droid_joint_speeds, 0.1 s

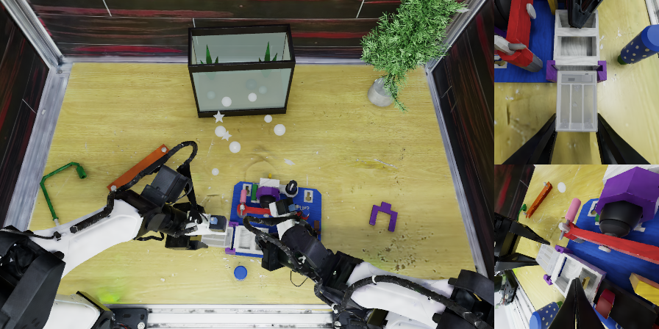R joints 55 77 16 22 -1 45, 183 -44 45, 44 63 -64, 32 -77 -55, 0. L joints -32 90 40 -24 29 61, 198 88 28, -6 -54 -84, -99 10 0, 48. Camera 4 -5 857, 42 -1 -91, 0 -100 1

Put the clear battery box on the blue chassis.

[0.00, -0.01, 0.00, -0.01, 0.00, 0.00, 1.00, 0.00, 0.01, 0.00, 0.01, 0.00, 0.00, 0.59]
